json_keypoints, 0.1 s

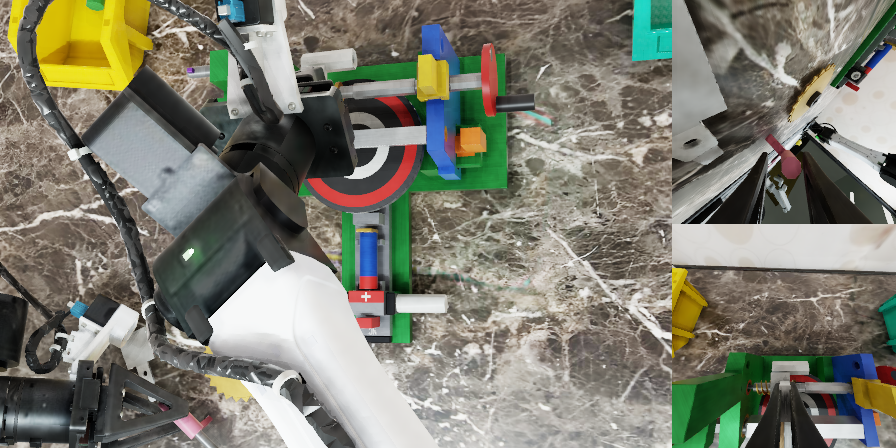R 450 24 133, 67 3 -74, 4 -100 0, 10. L 162 189 40, -7 -82 -57, 47 -53 71, 37. Camera 299 -189 692, 7 32 -95, 3 -95 -32
{"right": {"points": [369.5, 20.5, 222.5, 449.0, 38.7, 133.2, 450.3, 9.1, 133.2]}, "left": {"points": [169.8, 287.3, 108.9, 174.9, 174.1, 60.3, 148.6, 204.2, 20.3]}}

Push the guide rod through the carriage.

{"right": {"points": [371.3, 22.7, 222.7, 452.9, 35.8, 135.0, 453.6, 15.8, 135.0]}, "left": {"points": [172.2, 285.5, 109.5, 178.2, 172.1, 61.4, 152.7, 202.4, 20.5]}}
